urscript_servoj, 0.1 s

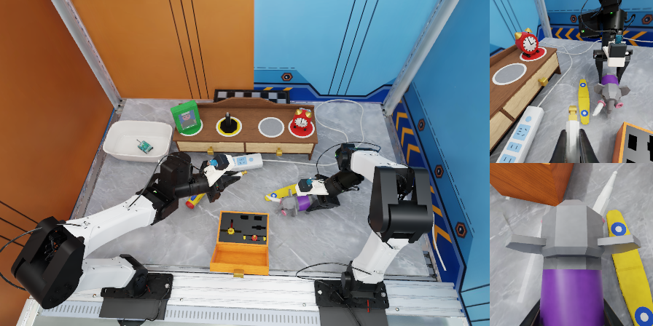R joints 0 105 61 -57 -38 -106, 264 -198 53, -15 62 -77, 98 22 -2, 47. L joints -34 73 35 18 28 18, 274 29 191, 42 -85 -32, -90 -41 -12, 12. Camera -134 -26 905, 54 4 -84, 4 -100 -2
servoj([-0.0075, 1.8257, 1.0623, -0.9978, -0.6695, -1.8506]) # right
rq_move(129) # right
servoj([-0.5849, 1.2723, 0.6075, 0.3059, 0.4965, 0.3067]) # left
rq_move(223) # left

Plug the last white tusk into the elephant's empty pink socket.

servoj([0.0285, 1.7348, 1.1620, -1.1052, -0.6790, -1.7720]) # right
rq_move(255) # right
servoj([-0.5939, 1.2794, 0.6198, 0.3060, 0.4428, 0.3185]) # left
rq_move(255) # left
